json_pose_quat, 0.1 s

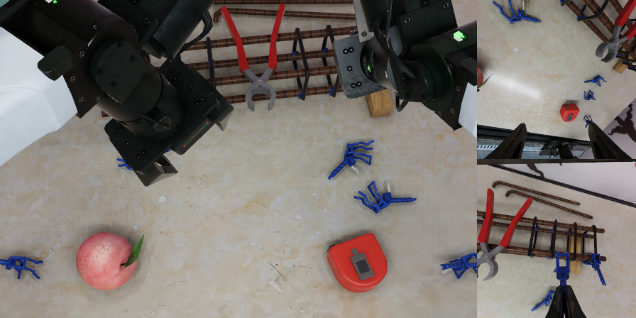R 423 -160 191, 67 0 -74, 20 -96 18, 7. L 294 51 198, 17 -27 -95, 59 -75 32, 68. Camera 4 -2 710, 47 0 -88, -1 -100 -1
{"right": {"position": [0.423, -0.160, 0.191], "rotation": [0.047, 0.925, 0.128, 0.356], "gripper": 0.007}, "left": {"position": [0.294, 0.051, 0.198], "rotation": [0.158, 0.934, 0.319, 0.034], "gripper": 0.068}}

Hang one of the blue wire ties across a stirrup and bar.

{"right": {"position": [0.433, -0.155, 0.177], "rotation": [0.011, 0.936, 0.093, 0.339], "gripper": 0.000}}
